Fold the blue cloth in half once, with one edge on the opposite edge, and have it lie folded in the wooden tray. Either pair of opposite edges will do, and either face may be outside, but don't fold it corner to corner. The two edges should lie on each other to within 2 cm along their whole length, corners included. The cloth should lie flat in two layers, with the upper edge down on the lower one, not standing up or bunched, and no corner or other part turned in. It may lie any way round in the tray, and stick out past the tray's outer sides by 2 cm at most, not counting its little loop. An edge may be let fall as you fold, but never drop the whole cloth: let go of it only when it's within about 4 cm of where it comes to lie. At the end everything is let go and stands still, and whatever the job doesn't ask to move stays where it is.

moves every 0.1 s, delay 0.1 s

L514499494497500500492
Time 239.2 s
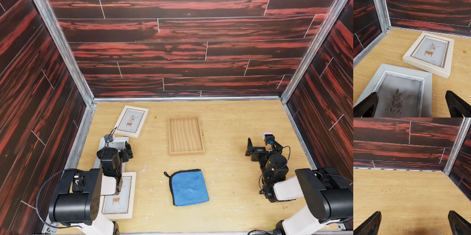C551 R589694372511515598599490490090 L429705376486536592599498516090

L528499489494500500492
L538498484492500500495
L538499481491498500491
L532503478489495501491
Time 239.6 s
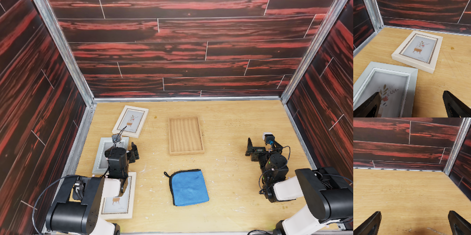C551 R589694372511515598599490490090 L442703373490539592599498511079

L530504479488494501495
L529500481488493501491
L529498482489493501491
L529499480489493502495
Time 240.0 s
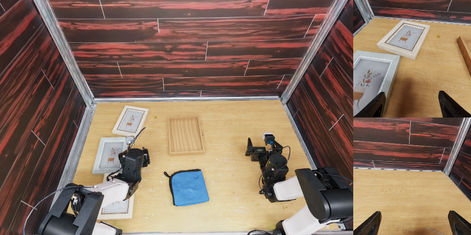C551 R589694372511515598599490490090 L454704367491547588599500510068

L528500478488493502491
L527500478489493503491
L527499479489493503495
L527502478489493504491
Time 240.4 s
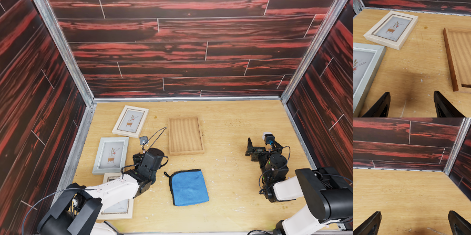C551 R589694372511515598599490490090 L468702362492555583600500510057

L527505477488493504491
L526505477488493505494
L525505477488493505491
L525504477489494505491
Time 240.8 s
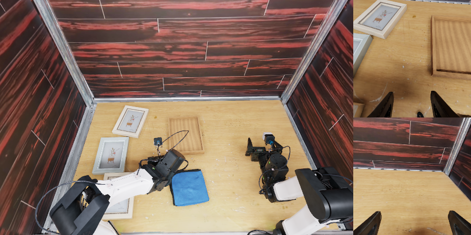C551 R589694372511515598599490490090 L484703356491564576599501510045

L524504477489494506495
L524505477490495506500
L525505478490495506500
L525506478490495506500
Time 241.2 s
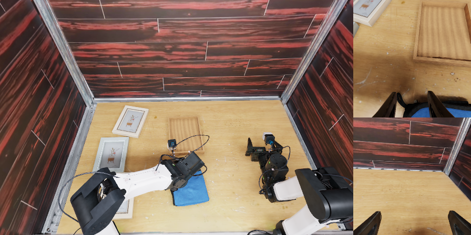C551 R589694372511515598599490490090 L496703351491570571599502511040

L526507477489496506500
L527508476489496506500
L526509475488497506500
L526509476488497506500
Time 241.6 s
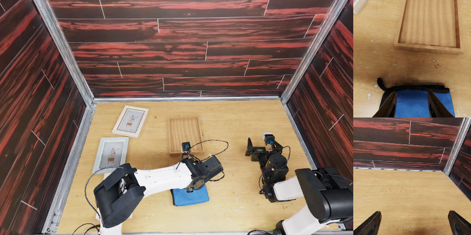C551 R589694372511515598599490490090 L511705345490576564599503512040

L526510476488498506500
L523510477489498507500
L512509480491498507500
L507507482491498508500
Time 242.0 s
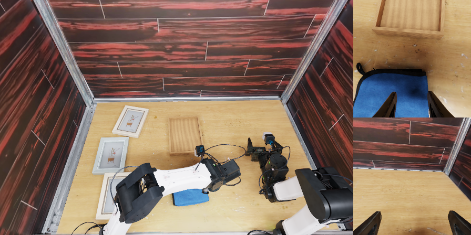C551 R589694372511515598599490490090 L524708340491582557599503511040

L504506484492498508500
L506505486493498507500
L503506486494499507500
L499505487494499508500
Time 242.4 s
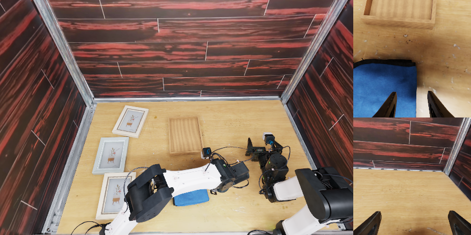C551 R589694372511515598599490490090 L529709337490584553599504512040

L498504489495499507500
L498503491496499507500
L497504490496499507500
L497504490496500507500
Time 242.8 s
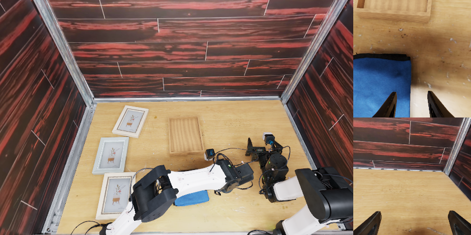C551 R589694372511515598599490490090 L532710336490586550599504512040

L497504491496500507500
L494503492497500508500
L492503494497500507500
L490503494498499507500
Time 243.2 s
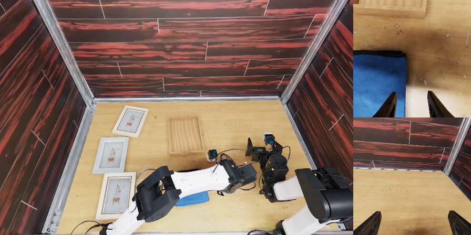C551 R589694372511515598599490490090 L534710335490587549599505512040

L489502494498499507500
L489502495498499507500
L490502495498500507500
L490502495498500507500
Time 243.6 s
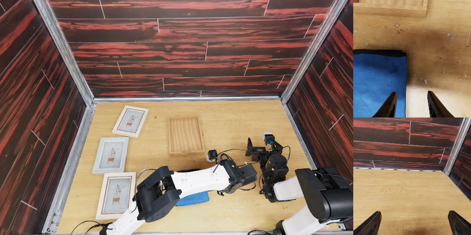C551 R589694372511515598599490490090 L534710335490587549599505512040

L490502495498500507500
L490502495498500507500
L490502495498500507500
L490502496498500507500
L491502496499500506500
L493501497499500505500
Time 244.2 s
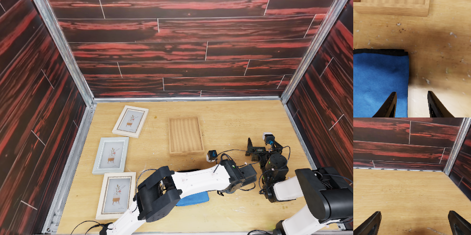C551 R589694372511515598599490490090 L533711334487587548599508512040

L494500497500500504500
L495500498500500504500
L495500498500500504500
L495500499500500503500
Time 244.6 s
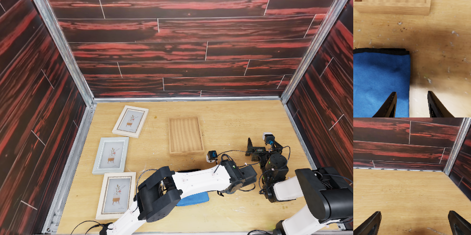C551 R589694372511515598599490490090 L532711334487587547599508512040

L495500499500500503500
L495500499500500503500
L495500499500500503500
L495500499500500503500
L495500499500500503500
L495500499
L496500499
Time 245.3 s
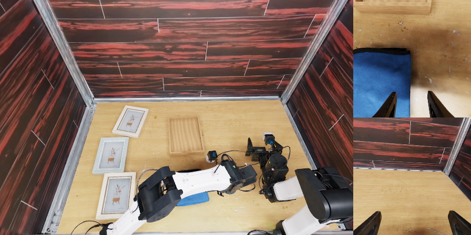C551 R589694372511515598599490490090 L532711333486587547599510512040

L498500500
hold
hold
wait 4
L499502500499500500500
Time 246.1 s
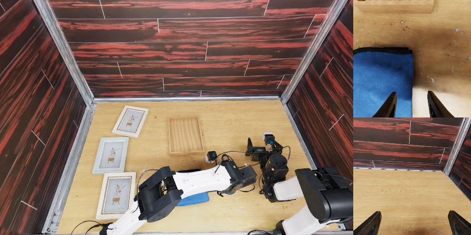C551 R589694372511515598599490490090 L531711333485587547599511512040

L498505500497499500500
L498507499495499500500
L497510499493499501500
L498511497492500500500
L497510497492500500500
L496510498491499500500
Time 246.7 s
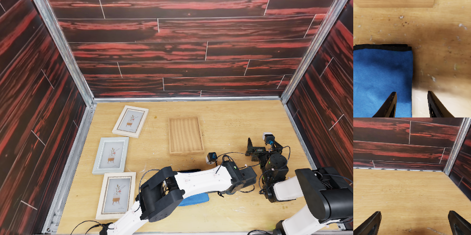C551 R589694372511515598599490490090 L532713332484589543599512512040

L495512499490499500500
L495512499490500500500
L496511499491500500500
L497511498492500500500
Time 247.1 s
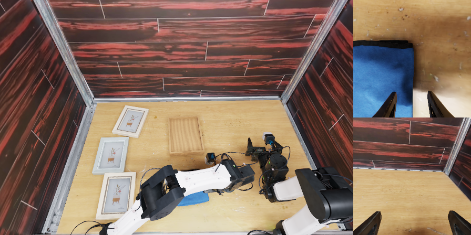C551 R589694372511515598599490490090 L531716332483591538598513512040

L497512498493500500500
L497512499494500500500
L497512500495500499500
L497512501495500499500
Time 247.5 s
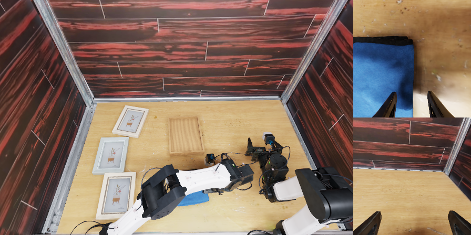C551 R589694372511515598599490490090 L531718331483592535598514512040

L497514501496500499500
L497516501496500499500
L497516500497500500500
L498517501497500500500
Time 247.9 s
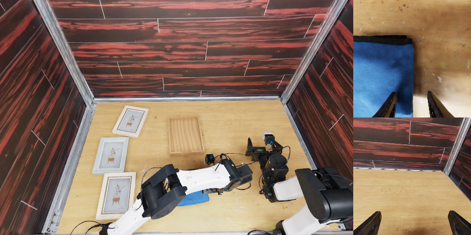C551 R589694372511515598599490490090 L530719331483593534598514511040

L498517501497500499500
L498516501497500499500
L498516501497500499500
L500500500500500500500
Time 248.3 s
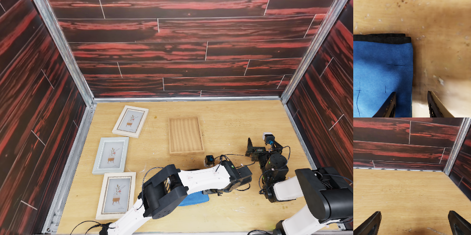C551 R589694372511515598599490490090 L530722331483592534598514511040

hold
hold
L499501501
L499502502500500500460
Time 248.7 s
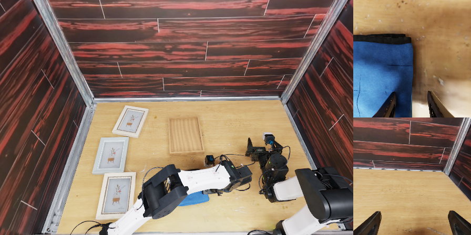C551 R589694372511515598599490490090 L530721331483592534598514511040

L499502501500500500460
L501503500499500499482
L501504499499500499492
L501504499499500499492
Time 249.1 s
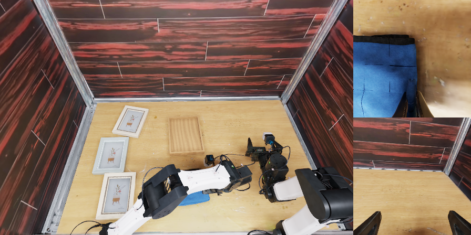C551 R589694372511515598599490490090 L530721332482592535598515511009

L501504499499500499492
L501504500
L501504499
L501504499
L501504499
L501504499
L501504499
L501504499
L501504499
L501504499
L501504499
L501504499
L501504499
L501504499
L501504498
L500503498
L500503498
L500503499
L500503498
L500503498
L500503498
L500503498
L495486498499501491492
L490468497499501483492
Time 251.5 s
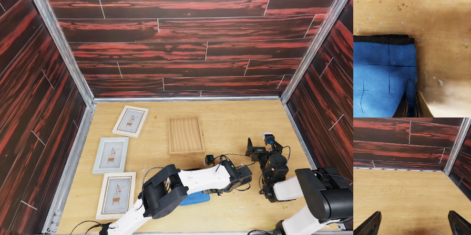C551 R589694372511515598599490490090 L530721332483592536598514511009

L484450497499502477492
L487436503500502471492
L488430511503503468492
L485433514504504468492
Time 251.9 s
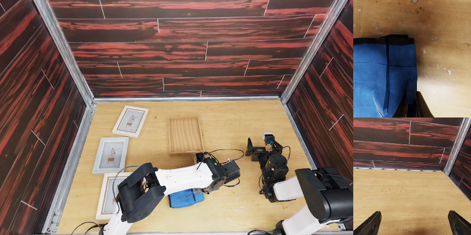C551 R589694372511515598599490490090 L521708330503594533599493512009

L477440518504505469492
L472444522504506470492
L468446527505507471492
L467447529506508471492
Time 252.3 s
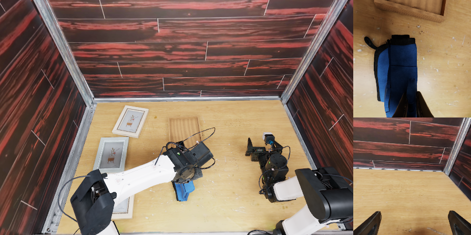C551 R589694372511515598599490490090 L508693336527590534594468513009

L473455529507509474492
L478463527507510477492
L484468525507511480492
L485473527507510481492
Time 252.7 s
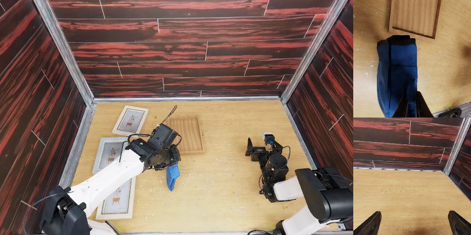C551 R589694372511515598599490490090 L497686345542584535586451514009

L484473529509510482492
L483474531509509482492
L485478534509509484492
L487482537509509485492
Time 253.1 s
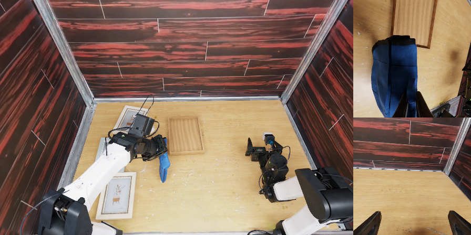C551 R589694372511515598599490490090 L486684356555576534578438513009

L489482541510509486492
L497476532512508489492
L499473535513508490492
L499474538512507490492
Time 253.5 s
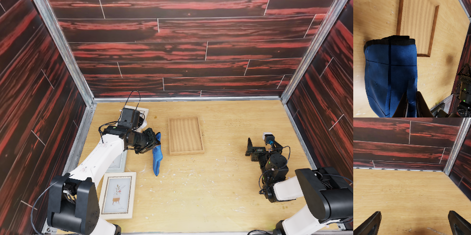C551 R589694372511515598599490490090 L481686364561572532573433512009

L493477547511506490492
L491482550510505491492
L495483550511505492492
L498483548511505493492
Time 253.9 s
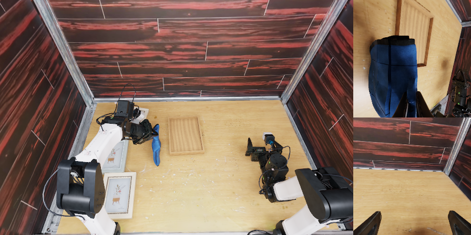C551 R589694372511515598599490490090 L478687377565568532569429511009

L504486547510505493492
L508489548510504494492
L509488536509504495492
L518490529509503495492
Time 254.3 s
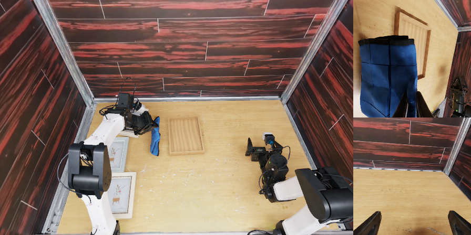C551 R589694372511515598599490490090 L478690391568566532567426509009

L529492525509503494492
L526488522509502494492
L535488518509502494492
L539487515509501494492
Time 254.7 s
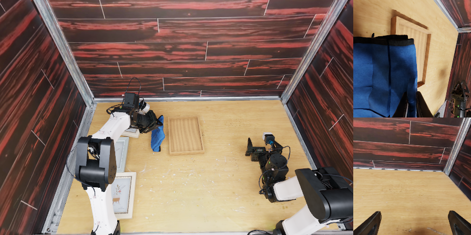C551 R589694372511515598599490490090 L484695395570564531565425509009

L541487515510501494492
L545491513508501494492
L545494513507500494492
L543495512506499493492
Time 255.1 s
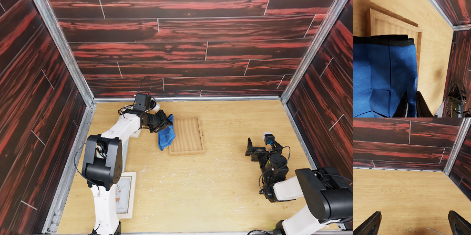C551 R589694372511515598599490490090 L496695396572561532563423505009

L545493513507498492492
L546490514507498491492
L544490514507498491492
L545490514507499491492
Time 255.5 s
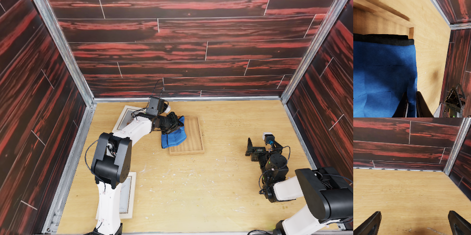C551 R589694372511515598599490490090 L511700396575558532559420506009

L545487515508499490492
L543482516509499490492
L533477516510499491492
L527476516510499491492
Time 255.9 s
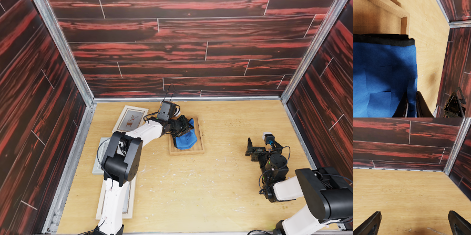C551 R589694372511515598599490490090 L522704396577555531556417507009

L524476516510499492492
L524478516509499492492
L524479513509500493492
L522478511508500493492
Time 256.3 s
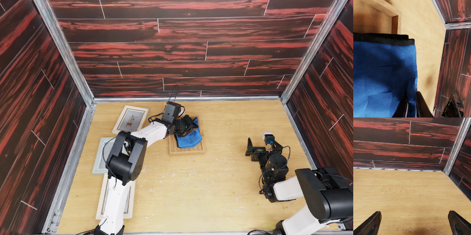C551 R589694372511515598599490490090 L526704398578552533553416507009

L519477511508500493492
L518477512509500493492
L517477512509500494492
L518478511508501494492
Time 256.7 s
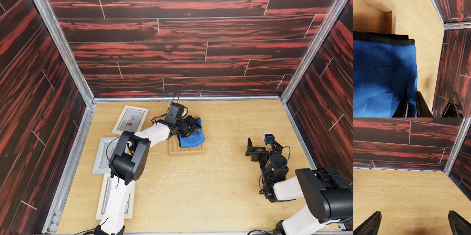C551 R589694372511515598599490490090 L530705398579551534551415507009

L516477510508501494492
L513476510508501494492
L510476509508501495492
L510477509508501495492
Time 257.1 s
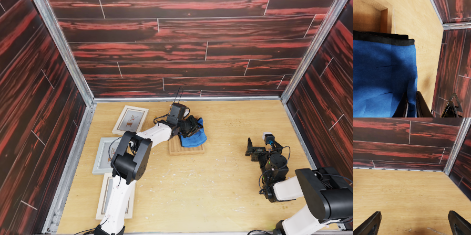C551 R589694372511515598599490490090 L532705398580550534551414507009

L509477509508501495492
L509477509508501495492
L509477508508501496492
L509477508508501496492
L509477508508501496492
L509477508508501496492
L509477508508501496492
L509477508508501496492
L509477508508501495492
L509477508508501495492
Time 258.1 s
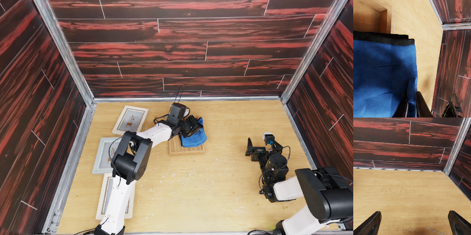C551 R589694372511515598599490490090 L532705399580549535550414507009

L508479507507501496492
L507481506506501496492
L507482506506501497492
L506482506506501497492
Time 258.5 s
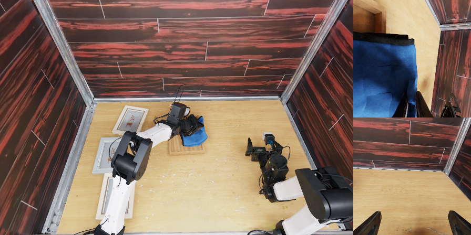C551 R589694372511515598599490490090 L533704399580548535549413506009

L506483505506501497492
L506484505505501497492
L506484505505501497492
L506484505505501497492
L506484505505501497492
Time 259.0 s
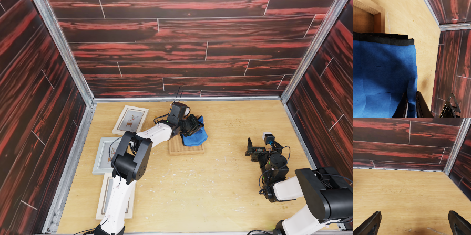C551 R589694372511515598599490490090 L533704399580548536549413505009

L506484505505501497492
L505486504505501497492
L504490502504501498492
L502494501
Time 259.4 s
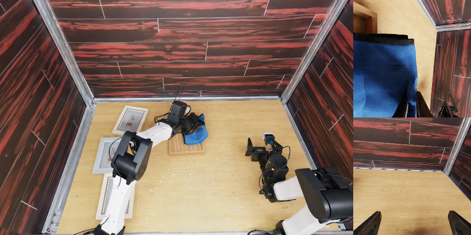C551 R589694372511515598599490490090 L534701401581545537548412502009

L501496500
L501496500
L501496500
L486492499501501492492
L472488498502501485492
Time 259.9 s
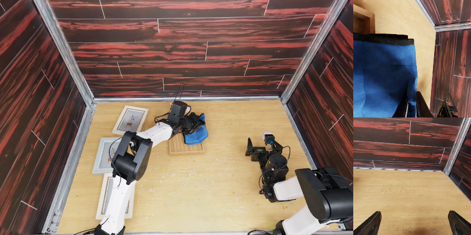C551 R589694372511515598599490490090 L534700401582544537547412501009

L473489495501501485492
L462481499502500482492
L461466501506500478492
L471463498507501481492
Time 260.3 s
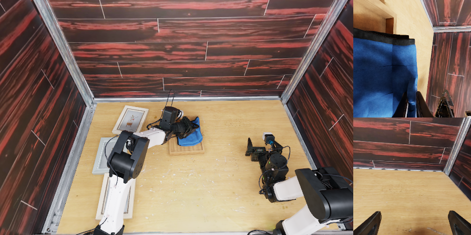C551 R589694372511515598599490490090 L524705400587534537534406506009

L469465498507502482492
L467468496508502481492
L460477493507503483492
L454485494506502486492
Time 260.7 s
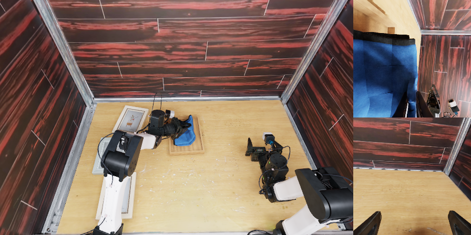C551 R589694372511515598599490490090 L514703400591518538518402504009

L456492495505502494492
L461503493504502501492
L474505492502503503492
L478510490501503509492
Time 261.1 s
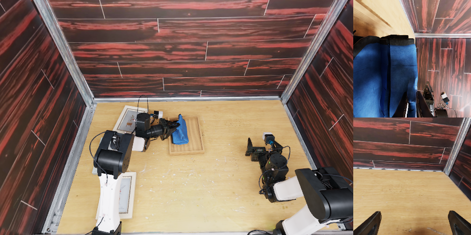C551 R589694372511515598599490490090 L501703401591514540514401501009

L480512490500503513492
L480512491499502514492
L481510493499502516492
L485509494500501517492
